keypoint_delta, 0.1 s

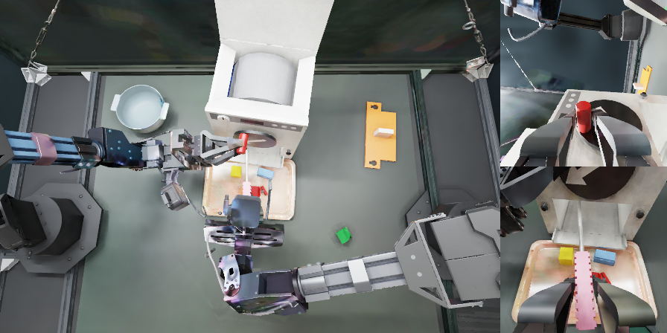R -16 616 66, 4 64 77, 100 0 -5, 18. L -28 519 157, 98 -17 3, 17 98 0, 16. Camera 703, -1 98 22, 100 1 0

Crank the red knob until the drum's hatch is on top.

R500502497518501499482501500 L506498501497483498502514498
